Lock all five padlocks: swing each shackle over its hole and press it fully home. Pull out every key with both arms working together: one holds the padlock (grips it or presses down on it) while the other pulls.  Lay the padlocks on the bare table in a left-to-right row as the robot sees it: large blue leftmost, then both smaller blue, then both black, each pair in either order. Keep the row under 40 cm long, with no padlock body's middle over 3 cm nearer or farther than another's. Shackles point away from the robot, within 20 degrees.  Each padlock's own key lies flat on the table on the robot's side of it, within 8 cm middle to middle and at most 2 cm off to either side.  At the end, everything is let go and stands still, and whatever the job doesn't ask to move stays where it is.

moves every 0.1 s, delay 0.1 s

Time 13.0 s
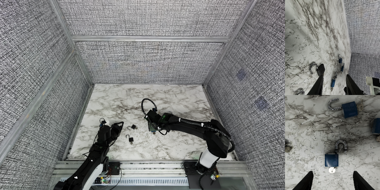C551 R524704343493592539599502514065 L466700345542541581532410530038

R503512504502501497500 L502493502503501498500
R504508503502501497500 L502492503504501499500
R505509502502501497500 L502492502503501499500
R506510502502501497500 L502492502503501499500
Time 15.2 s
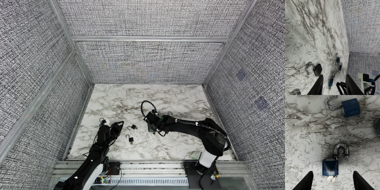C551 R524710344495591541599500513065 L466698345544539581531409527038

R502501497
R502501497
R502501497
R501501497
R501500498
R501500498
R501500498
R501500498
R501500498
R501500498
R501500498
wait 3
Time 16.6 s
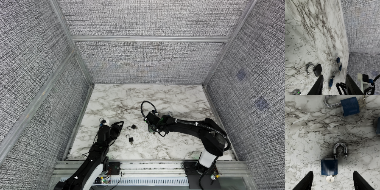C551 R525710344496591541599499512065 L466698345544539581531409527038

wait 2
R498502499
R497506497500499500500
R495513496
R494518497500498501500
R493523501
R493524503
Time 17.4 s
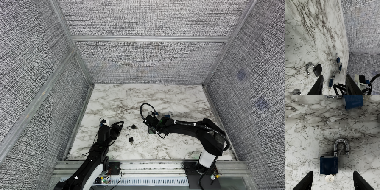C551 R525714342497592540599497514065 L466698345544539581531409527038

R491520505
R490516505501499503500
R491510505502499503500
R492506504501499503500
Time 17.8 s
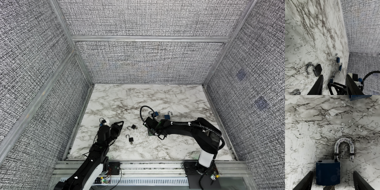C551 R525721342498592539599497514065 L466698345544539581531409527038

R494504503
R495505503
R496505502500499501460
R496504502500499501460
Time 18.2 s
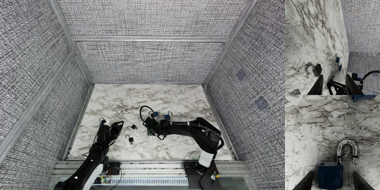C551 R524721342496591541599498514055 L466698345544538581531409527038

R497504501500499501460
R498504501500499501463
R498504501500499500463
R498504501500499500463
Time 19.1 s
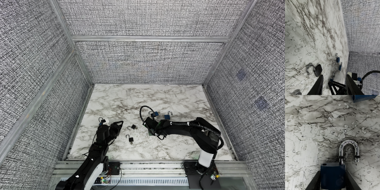C551 R524721342497592540599497514038 L465698346546539580530409527038

R494451504502491504490 L508498497500517496500
R491451506504483507490 L510497496501518496500
R490457506504477508490 L511497494502519496500
R492470505503473508490 L511497493502519496500
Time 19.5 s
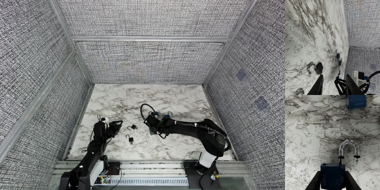C551 R525712341494591540598497522038 L464699346556539573530408526038

R495481504503470507490 L511496493502519496500
R495487502503468508490 L513496493501519496500
R491485504504467509490 L516498492500519495500
R487481505506466511490 L523500490499519495500
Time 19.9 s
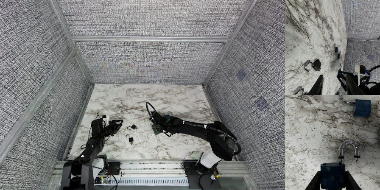C551 R528709341484592536590498544038 L466697347567536565531407519038

R485478507507466513490 L528502488497518495500
R486478506507465513490 L534501488498518495500
R486478506507465513490 L539498489498518495500
R486477505507465513490 L542497491498516495500
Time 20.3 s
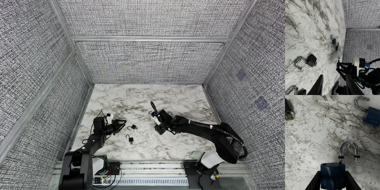C551 R530709341471591530574502567038 L473697346578534553531406515038

R487477503507464514490 L543496492498515495500
R488477502507464514490 L543496493497514495500
R488477502507464514490 L542496495496512495500
R488477500507464514490 L539496496496511495500
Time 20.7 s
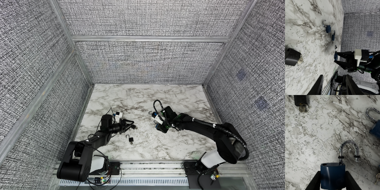C551 R532708343459589521553504585038 L487696344587530538529405509038

R488477499507463513490 L537497497496510496500
R488478499506463513490 L532499497496510496500
R487478501506463513490 L529499497496511497500
R487479500505464513490 L524501497496509497500
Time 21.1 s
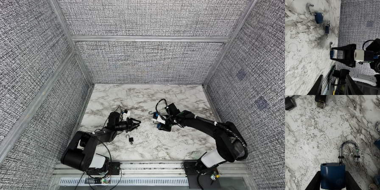C551 R534706342450586510526503596038 L499694344593527526527404505038

R488481498504464513490 L522503495496509497500
R488481496503468513490 L521506494496507498500
R489482496503474512490 L520508494496505499500
R489483495502481512490 L516506495496503499500
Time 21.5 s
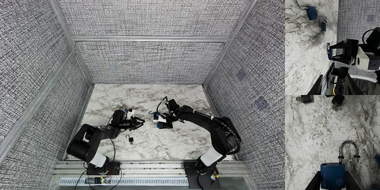C551 R534705343446584498498501600038 L505694344595525519525403503038

R489483496501487511490 L513506497496501499500
R489484498500491510490 L511507499496499500500
R489484501499494510490 L511508500496499500500
R489484502499495510490 L510508499496499501500
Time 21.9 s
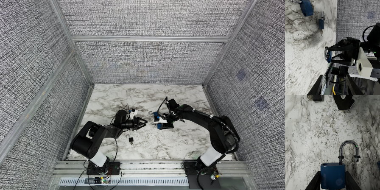C551 R534705342445583493487500599038 L510694344596524517524403503038

R489484502499496510490 L507507500496499501500
R489484502499497509490 L507507499496499501500
R488484502499497509490 L508508499496499501500
R489484502499497509490 L507510498495499501500
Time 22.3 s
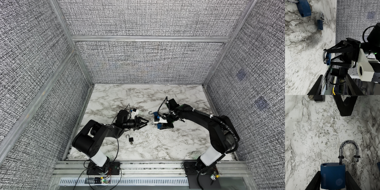C551 R534705342445583492486500599038 L512694345596524517524403502038

R489484502499497509490 L505509497495499501500
R489485502499497509490 L502507497496499501500
R489484502499497509490 L502507497496499501500
R488484503499497509490 L502507496496499501500
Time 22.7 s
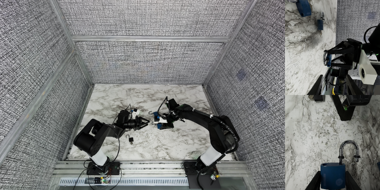C551 R534705342445583492486500599038 L513695345596524517524403503038

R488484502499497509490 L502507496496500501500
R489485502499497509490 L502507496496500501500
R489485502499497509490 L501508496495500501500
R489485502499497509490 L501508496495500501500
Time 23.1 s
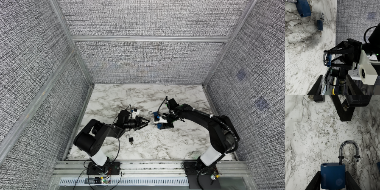C551 R534704342445583492486500599038 L513695345595524518524403503038

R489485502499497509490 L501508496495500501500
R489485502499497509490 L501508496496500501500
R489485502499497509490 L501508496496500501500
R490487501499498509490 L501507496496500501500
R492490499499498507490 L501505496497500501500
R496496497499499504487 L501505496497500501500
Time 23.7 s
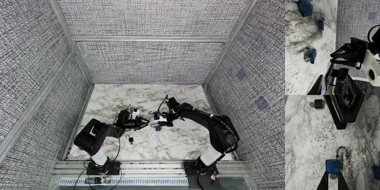C551 R532702343441580492485499599007 L513695345595524518524403504038

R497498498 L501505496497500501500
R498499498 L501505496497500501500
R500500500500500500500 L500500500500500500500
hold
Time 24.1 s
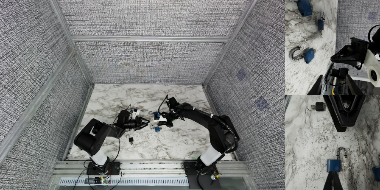C551 R531701343440579491484499599000 L513695345595524517524403504038

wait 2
R501498498500500493540 L497501501499494502500
R502496497501500487540 L494503501498487503500
R503499497501500481540 L488505500496480505500
R505507493500501477525 L483508497495475506500
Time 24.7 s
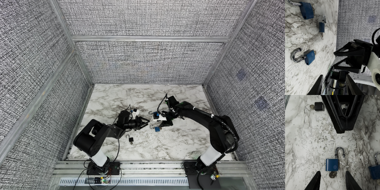C551 R531698344443582492483498599043 L513696346594526523525403505038

R508522493498502480517 L479510501495472507500
R510530495497503485505 L478513503494472507500
R510527498498503490500 L480514504494477506500
R508525498499503493500 L482515504493480506500
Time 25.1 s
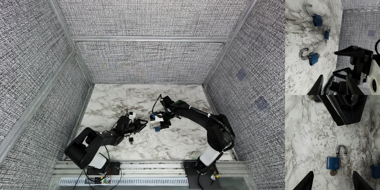C551 R530701343455589492482500598063 L509696345585531543528405513038

R507524498499503495500 L485514502494484505500
R505524498499502496500 L487513500494486505500
R504522499499502496500 L488512498495488505500
R504520499499502497500 L489512497495489504500
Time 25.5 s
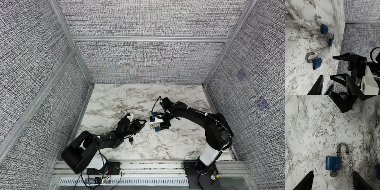C551 R531706343457590492483500598063 L507697346577535553529406519038

R504519498499502497500 L490512497496492503500
R505519497499502497500 L491512497496495503500
R505519497499501497500 L492511497496497503500
R505516497499501497500 L493510496497498502500
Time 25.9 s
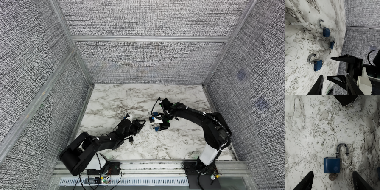C551 R530708344457590492483500598063 L506697346574536557529407522038

R504514496499501497500 L494508496497498502500
R504512496499501497500 L494507496498498502500
R505511495499501496500 L494507496498498502500
R506511495498502496500 L495507496
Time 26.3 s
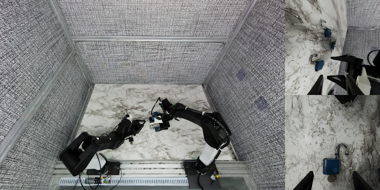C551 R530709344457590493483499598063 L505698346573537557530407523038

R506511495498502496500 L495507495
R506511495498502496500 L496507495
R506511495498501496500 L496507495
R506511495498501496500 L496507495
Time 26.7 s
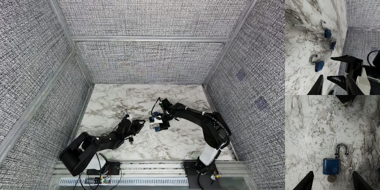C551 R530709344457590493483500599063 L505698346573537558530407523038

R505510495498501497500 L496507495
R505509495499501497500 L496507495
R505508495499501497500 L496507495
R504507496 L497505496
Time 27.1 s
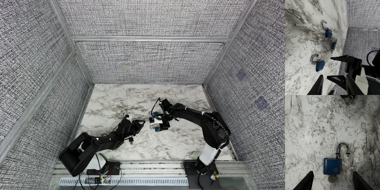C551 R531710344458590492483500599063 L505698346572538558530408524038

R503506497 L498503497
R503506497 L498503497
R503506497 L498503498
R503506496 L498504498
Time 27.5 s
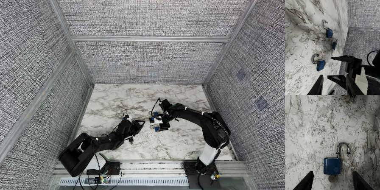C551 R531711344458591493483500599063 L504699346572538558530408524038

R503506496 L498504498
R502505497 L498504498
R502504497 L498504498
R501504497 L498504498
R501504497 L499503498
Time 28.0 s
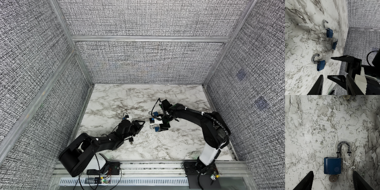C551 R531711344459591493484501599063 L504699345572539558530408524038

R501504497 L499501499
R502504497
R502504497
R502503497
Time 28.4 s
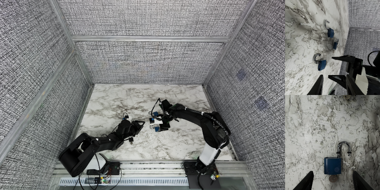C551 R531711344459591493484501599063 L504700345572539558531408525038

R501502498
R501502498
R501502498
R501502498
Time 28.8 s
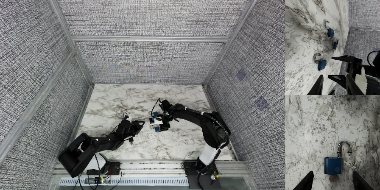C551 R531711343459591492484501599063 L504699345572539558531408525038

R501505497
R500508497
R500513497
R499516499
R498519501
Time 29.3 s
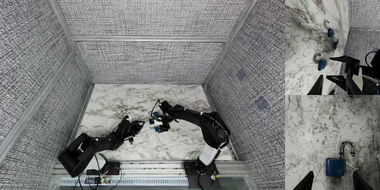C551 R531714342460591492484502599063 L504699345572539558531408525038

R498520502
R497517504
R498515504
R498509504
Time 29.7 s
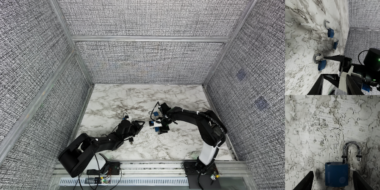C551 R531720342460591491484503599063 L504699345572539558531408525038

R498506502
R499505501
R500506500
R501505499499500500460
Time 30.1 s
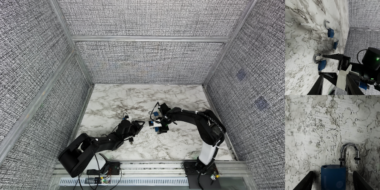C551 R531721343459591493484501599063 L504699345572539558531408525038

R501505499499500500460
R502505497498500499460
R502505497498500499463
R502505497498500499463
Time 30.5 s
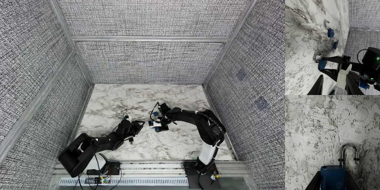C551 R530721344459591494484500599038 L504699345572539558531408525038

R502505497498500499463
R502500497 L500500499501506498500
R502495497 L501499499501513496500
R502484497 L502498498503520495500
R502473497 L505495496504526493500
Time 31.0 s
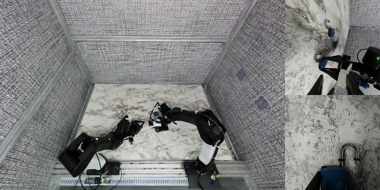C551 R530721344459591493484500599038 L503700345574539554530408525038

R501459498499500503490 L509489492507532492500
R499447502501500508490 L511483492509534490500
R497440504502500517490 L512478493510533489500
R495441504501500523490 L511479491510532490500
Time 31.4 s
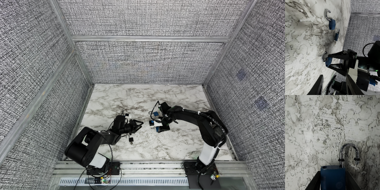C551 R532715341460591490484504599038 L502701345586535536530407520038

R495452502500499523490 L509482490508524492500
R494463499500497521490 L506486490505517495500
R493474496500496516490 L503491490503511497500
R493480495501497512490 L502492494502507498500
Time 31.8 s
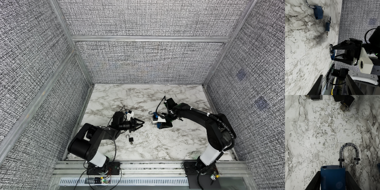C551 R533706343447584491487503599038 L504697344594527521526404509038

R493481498502497510490 L501490497502505498500
R493480500503498509490 L500489499502504498500
R493479502504498509490 L503491500502503499500
R494480502504498508490 L506493502502503499500
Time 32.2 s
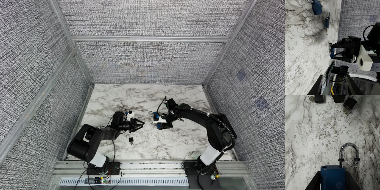C551 R532706342444582488486504599038 L504696342595527519525404509038

R494480502504498508490 L513496503502503499500
R494481502504498508490 L517497505502502499500
R494481502504498508490 L516498506502502499500
R494481502504498508490 L514498508
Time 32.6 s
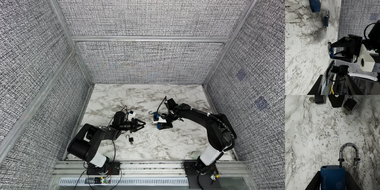C551 R532706342444582488485504599038 L507697341595527517526404509038

R495481502504498507490 L512496510503500498500
R495481501504498507490 L513496510503500498500
R496483502503499506490 L513496509503500498500
R496487501502499505490 L511495509503500498500
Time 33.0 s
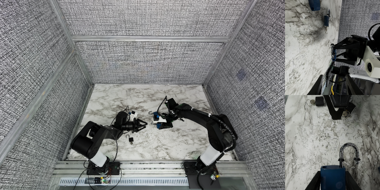C551 R532704342443581489485502599038 L509698342595527516526404509038

R496488501502499505490 L511495509503500499500
R497488502502499505490 L511496509503500499500
R497489502502499505490 L510496508503500499500
R497489502502499505490 L507497507
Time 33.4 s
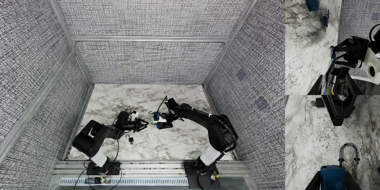C551 R532704342442581489485502599038 L512698343595527517526404508038

R497489501502499504490 L505496507
R496489501502499504490 L504495507
R496489501502499504490 L504496506
R497489501502499504490 L504495506502501498500
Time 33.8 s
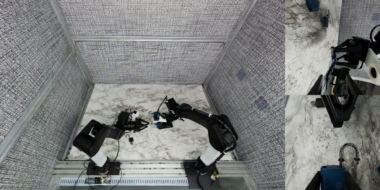C551 R532704342442581489485502599038 L512698343595527517526404508038

R497489501502499504490 L504495506
R497489501502499504490 L504496506
R497489501502499504490 L504496506
R497489501502499504490 L504496506
R497490501502499504490 L504495505
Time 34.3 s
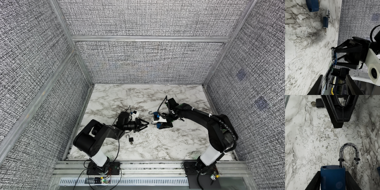C551 R532703342441580489484502599038 L512698343595527517526404508038

R497492502502499503490 L504495505502501498500
R498495502 L504495504
R499498502 L503496503
R499498502 L503497503
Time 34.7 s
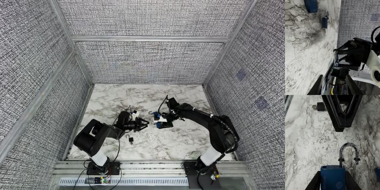C551 R531702342440579490484500599038 L512698344595526518525404508038

R499498502 L503497503
R499498502 L503497503
R499498502 L503497503
R499498502 L503496503
R499498502 L502497502
R499498502 L502497501
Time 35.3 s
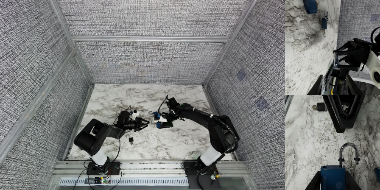C551 R531701342440579490484500599038 L513697344595526518525404508038

R499498502 L502498500
R499498501 L502498500
R499498501 L502498500
R499499501 L502498500
R499499501 L502498500
L501498500
L501499500
L506499501
L511500502
L518501504500501499500
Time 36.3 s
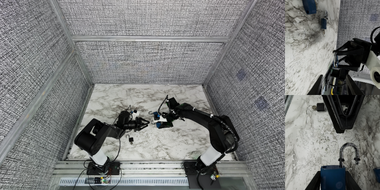C551 R531701342439579490484500599038 L513697344595526517525403507038

L522501507
L520501508
L517499508
L510498507
